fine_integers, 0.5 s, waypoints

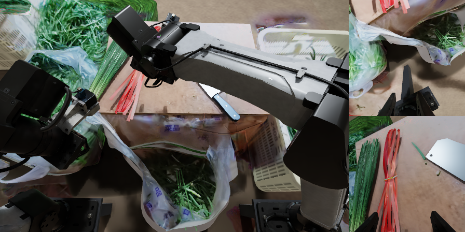R 394 62 137, 64 7 -77, -26 -92 -30, 72. L 151 230 138, 15 -9 -98, -51 -86 0, 30. Camera 40 11 561, 41 0 -91, 1 -100 0
39415,6181,13745,-27320,5188,-9673,7172,15064,22952,13791,29721,-8109,2590,3019

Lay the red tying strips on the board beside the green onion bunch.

39809,5999,15960,-26805,5317,-9837,7170,15066,22951,13783,29725,-8110,2570,3028
